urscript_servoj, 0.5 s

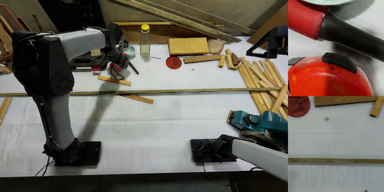R joints -13 76 96 -81 -6 -13, 281 -356 322, 48 -1 -88, 1 -100 1, 95. L joints -19 135 106 -47 -3 14, 486 156 27, 25 -2 -97, -52 -85 -12, 94. Camera 63 10 539, 36 -1 -93, -2 -100 0
servoj([-0.2290, 1.3345, 1.6670, -1.4180, -0.1014, -0.2191]) # right
rq_move(0) # right
servoj([-0.3268, 2.3489, 1.8454, -0.8148, -0.0588, 0.2408]) # left
rq_move(3) # left

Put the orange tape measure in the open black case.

servoj([-0.3295, 2.3212, 1.8420, -0.8366, -0.0630, 0.2384]) # left
rq_move(104) # left
